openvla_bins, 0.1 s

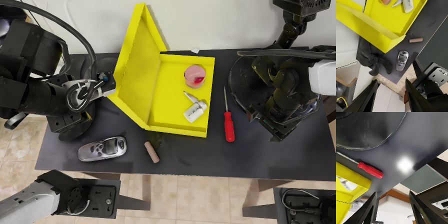R 251 44 596, 1 51 86, 61 68 -41, 64. L -194 -10 505, 15 11 98, 40 90 -16, 54. Camera 715, -12 -41 -91

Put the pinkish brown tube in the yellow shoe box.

139 131 125 129 128 129 179 131 131 131 128 129 137 147
